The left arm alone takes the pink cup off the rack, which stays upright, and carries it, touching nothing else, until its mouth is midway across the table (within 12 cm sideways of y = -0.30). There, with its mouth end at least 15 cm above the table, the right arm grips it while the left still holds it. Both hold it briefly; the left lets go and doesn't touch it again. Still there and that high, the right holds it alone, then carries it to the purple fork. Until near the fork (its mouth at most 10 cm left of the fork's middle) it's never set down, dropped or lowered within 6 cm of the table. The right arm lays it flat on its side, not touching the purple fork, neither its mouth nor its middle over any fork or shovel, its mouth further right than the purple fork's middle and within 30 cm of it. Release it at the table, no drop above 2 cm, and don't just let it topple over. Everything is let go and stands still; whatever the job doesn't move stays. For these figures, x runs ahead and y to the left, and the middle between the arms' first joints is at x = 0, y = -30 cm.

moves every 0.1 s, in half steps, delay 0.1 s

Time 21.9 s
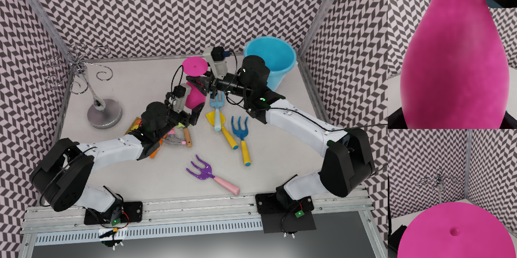C561 R494635375407502536536502593040 L498665374563512577578499437081

R509502494498500500484
R509500494498500500484
R509502494498500500484
R509500494498500500486
R507502495500500500489
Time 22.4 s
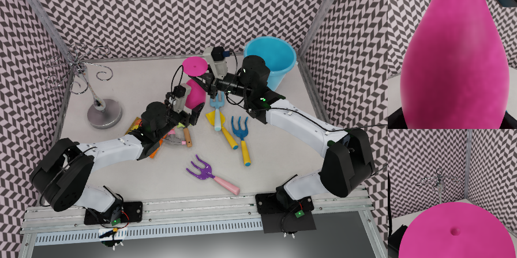C561 R494634375407502536536501593010 L498665375563512577578499437081

R506502497500500500492
R502504498500500500493
R500504498498500500495 L496502501
R500504498498500500495 L496502501
hold
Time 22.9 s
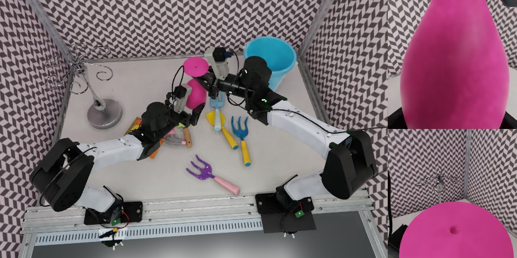C561 R495634374407502537537501593009 L499665374563512577577500437081

hold
L498500500498500500514
L498500500500500500513
L498500500500500498510
R500494500
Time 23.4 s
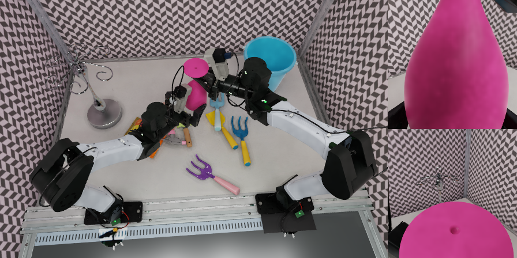C561 R495636374407503537537503593009 L499665374563512577577500436091

R500492500
R500492500
R500492500
R500492500
R500492500 L493506493
R500492500 L487510484
R500492500 L477516469
R500492500 L466522457498500502500
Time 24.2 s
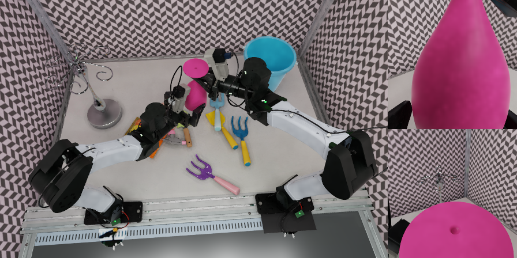C561 R495636374407503537537503593009 L497665373563511577578499437091

R498492500 L456520444493500505500
R500492500 L449518436489500510500
R500492502 L463518449489500510500
R500492502 L461534448484500515500
R500494500 L458554444477500520500
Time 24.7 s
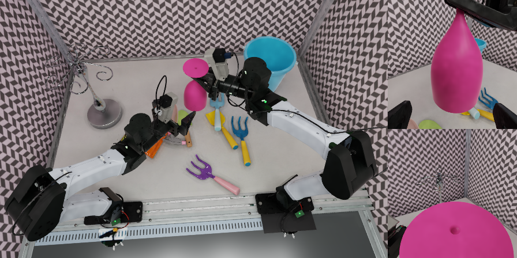C561 R495635374407502537537503593008 L489660363563508577578499437091

R504500499500502498492 L460560444475502520500
R510504500495504497492 L468552455477502518500
R528512499487510492492 L484556474479502518500
R542520499478518488492 L493564485479500518500
R559530502469526483492 L497556492484500515500
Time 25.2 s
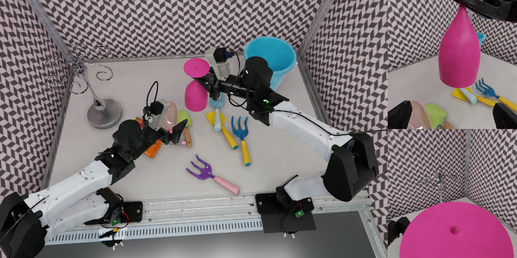C561 R497634373408505538538504592008 L483662356562516576578499437091

R566542505460530480492 L499544494488500510500
R568554509454534477492 L499538494489502508500
R571560511451534476492 L501536494491502508500
R572564508451534474492 L501532494491502508500
R576564506451536474492 L501522496495500505500
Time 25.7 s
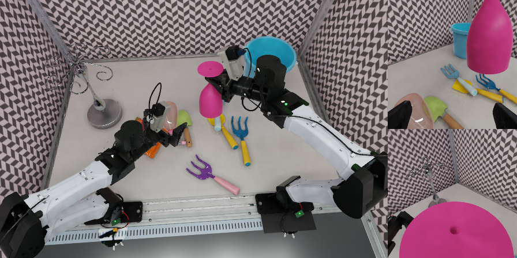C561 R509637372416523550554518582008 L483667355562522576578499437091

R575564502451536474492 L500512500
R577564499449534476492
R577562497449534476492
R578562495449534476492 L500496500
R578564491451534474492 L502494500
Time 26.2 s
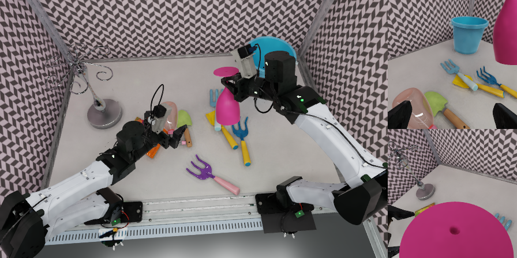C561 R522642373431545556571528564008 L482669355561524575578499437091

R580566491451534474492 L502496500
R582574490449534474492 L500496500
R584580492449534474492 L500496500
R585590490447532474492 L502496500
R587592487447532474492 L502496500
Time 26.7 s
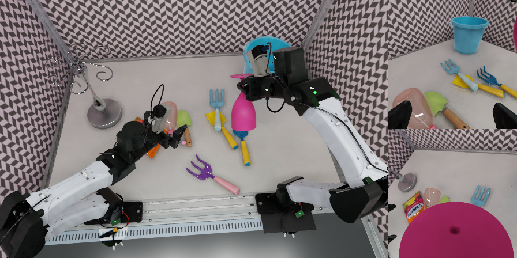C561 R536649372448566555585532542008 L482669355561524575578499437091

R586592484449530474492 L500496500
R584592482451528476492 L500496500
R566576483460522480492 L500496500
R564576483463520482492 L500496500
R566580483463520482492 L500496500
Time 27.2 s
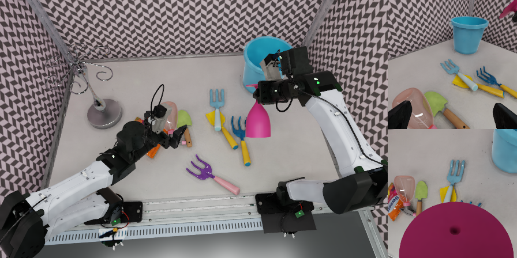C561 R550660371464582546593529520008 L483669355561524575578499437091

R564578483465518484492
R568588481463518482492
R569596476461516482492
R565596475463514482492
R566598473463514482492
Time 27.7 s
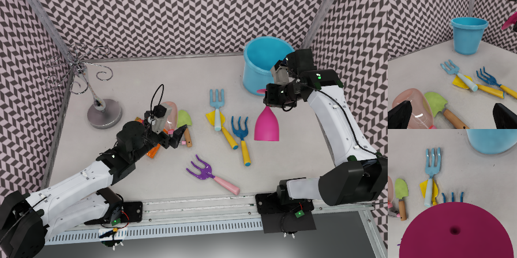C561 R562670371476590537597525503008 L483668355561523575578499437091

R566596471463514482492
R562590471465512484492
R562594471463512484492
R564598469461512484492
R556588470465510486492
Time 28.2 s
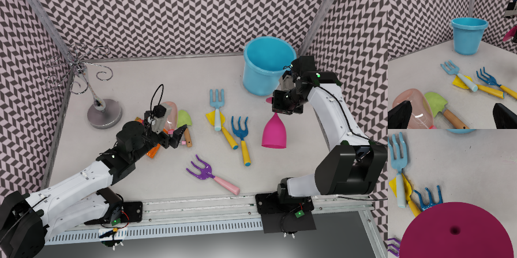C561 R573682370485595526598518489008 L483668355561523576578499437091

R550594471465510486492
R546598472465510486492
R536584474469508487492
R530588475469510487492
R524582474474510488492
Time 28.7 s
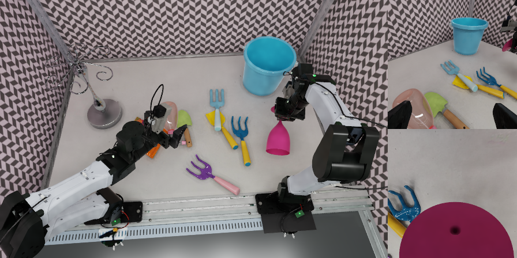C561 R579694369492599514598510481008 L483668355561523576578499437091

R520576472476510490492
R515574469474510492492
R511566472476508492492
R510562472478508491492
R509558468477506494492
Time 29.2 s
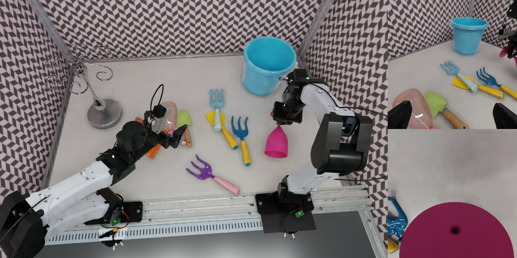C561 R581703370496600509597506476008 L483668355561523576578499437091

R509550466479506493492
R506548464479504493492
R506548463479504493492
R506550461477504494492
R504550461477504496492
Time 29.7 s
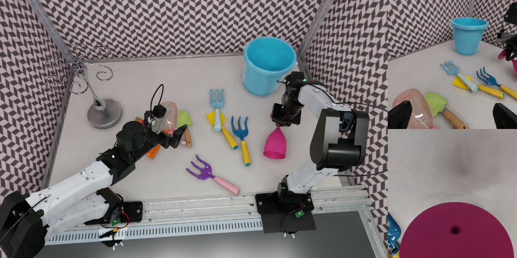C561 R582707370498600507596504473008 L483668355561523576578499437091

R502544461477502496492
R502538461479502495492
R502532461479500495492
R501530459481500495492
R501530459479500495492
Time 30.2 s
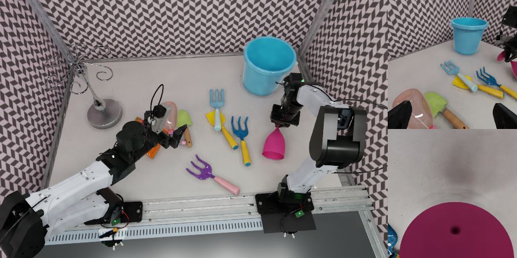C561 R582709370498600506596504471008 L483668355561523576578499437091

R501530459479500495492
R502526463481500497492
R503518469486500498492
R503508479492500499492
R503502491
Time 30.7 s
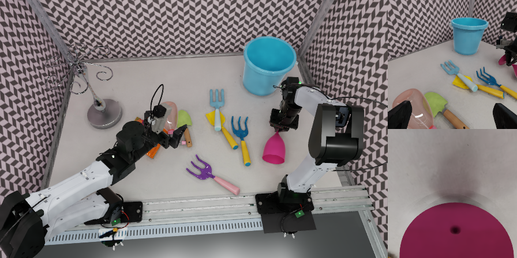C561 R582713366500600498596500471008 L483668355561523576578499437091

hold
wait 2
R500498500500500500540
R498498500500500500540
R498498500500500500540
R500498502502500500514
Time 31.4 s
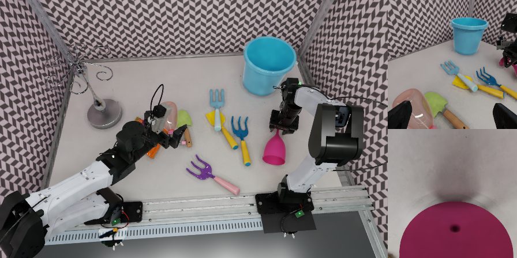C561 R582713365500600497596499471052 L483668355561523576578499437091

R501498504502500500508
R501498504
R501498504
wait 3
R501488504
R501478504
R501452504504500499500
R501426506506500499500
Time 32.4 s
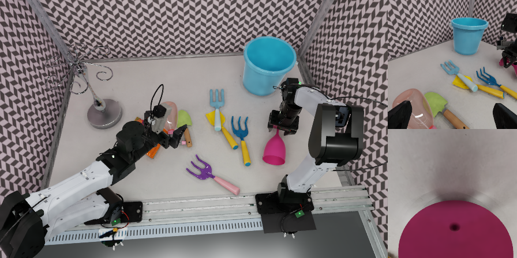C561 R582712365500600496596499471059 L483668355561523576578499437091

R500406500510500500500
R500400490510500500500
R498406464510500500500
R495412446510498500500
R495420434512500500500
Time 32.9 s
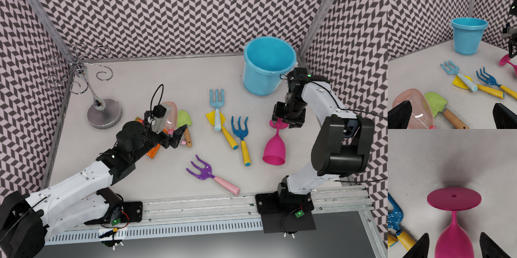C561 R582695364500600506596501471059 L483668355561523576578499437091

R494426428512500500500
R495450436508500499500
R495472448
R499492468
R499502482
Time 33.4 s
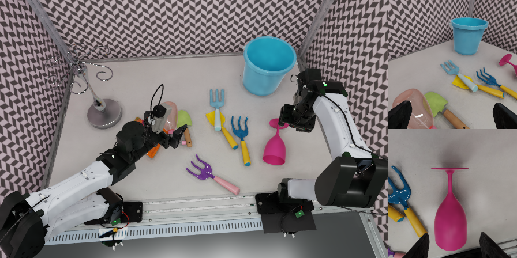C561 R582683354501599514596503471059 L483668355561523576578499437091

R498502490
R499502494
R499502496
R499502496
hold
hold
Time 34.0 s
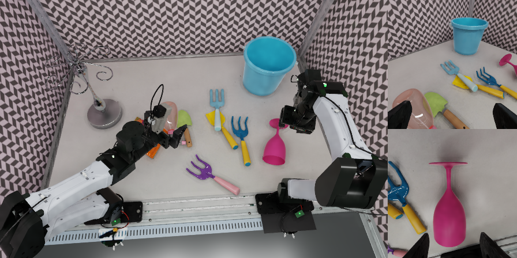C561 R582684353501599512596502471059 L483668355561523576578499437091

hold
hold
hold
hold
hold
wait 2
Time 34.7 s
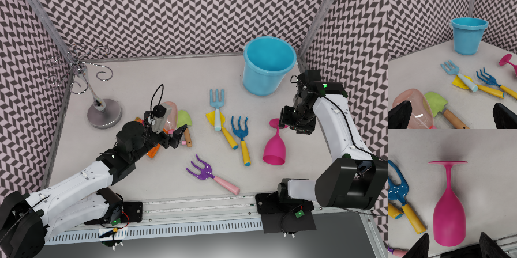C561 R582684352501599512596502471059 L483668355561523576578499437091

hold
hold
hold
hold
hold
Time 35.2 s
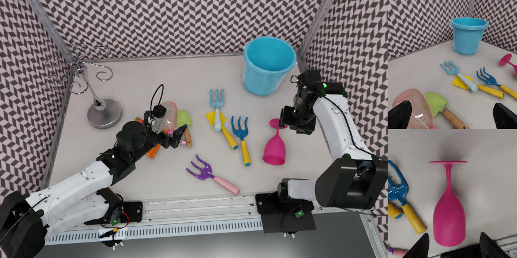C561 R582684352501599512596502471059 L483668355561523576578499437091

hold
hold
hold
hold
hold
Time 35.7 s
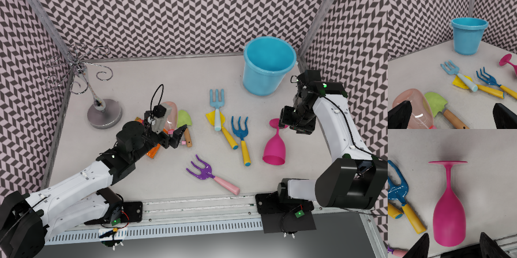C561 R582684352501599512596502471059 L483668355561523576578499437091

done
